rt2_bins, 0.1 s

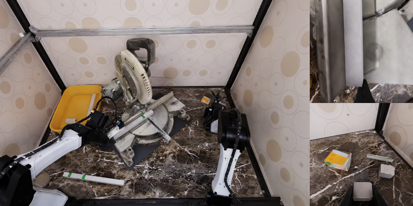R 528 -427 33, 84 -31 -44, -35 -94 1, 26. L 282 153 103, 32 -23 -92, -78 -62 -12, 0. Camera -129 -65 882, 64 0 -77, -1 -100 -1

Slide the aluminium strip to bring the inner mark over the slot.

0 129 128 126 128 128 128 204 129 127 128 128 127 128 255
